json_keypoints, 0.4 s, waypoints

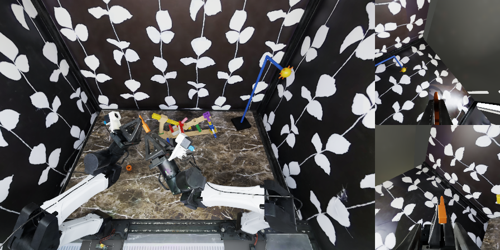R 206 65 430, 74 51 44, 63 -28 -72, 43. L 263 114 445, 42 -64 64, -63 30 72, 6. Camera -118 -48 892, 64 -1 -77, 0 -100 1
{"right": {"points": [117.7, 3.9, 376.8, 186.4, 74.2, 452.4, 225.9, 56.4, 407.0]}, "left": {"points": [212.1, 190.8, 368.2, 254.5, 117.5, 454.1, 270.8, 109.6, 435.4]}}

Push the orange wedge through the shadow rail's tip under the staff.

{"right": {"points": [147.7, 21.6, 386.3, 214.3, 95.0, 460.8, 254.3, 77.4, 416.2]}, "left": {"points": [212.5, 190.4, 367.3, 257.4, 116.1, 450.7, 269.9, 110.1, 436.3]}}
